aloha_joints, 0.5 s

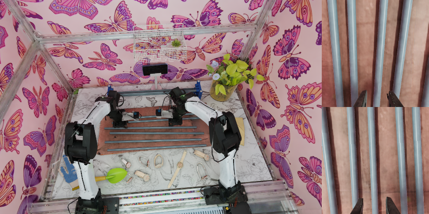R joints 24 120 95 -54 -17 -59, 388 -83 70, 4 35 -94, 99 -11 1, 29. L joints -11 122 95 -59 17 79, 406 173 54, 2 -30 -95, -100 1 -2, 29. Camera -97 1 943, 56 -4 -83, -8 -100 -1
[-0.195, 2.122, 1.660, -1.028, 0.288, 1.375, 0.31, 0.416, 2.092, 1.658, -0.944, -0.293, -1.029, 0.31]

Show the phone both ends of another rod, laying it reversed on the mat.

[-0.184, 2.148, 1.711, -1.093, 0.284, 1.454, 0.31, 0.435, 2.129, 1.677, -0.957, -0.246, -1.041, 0.32]
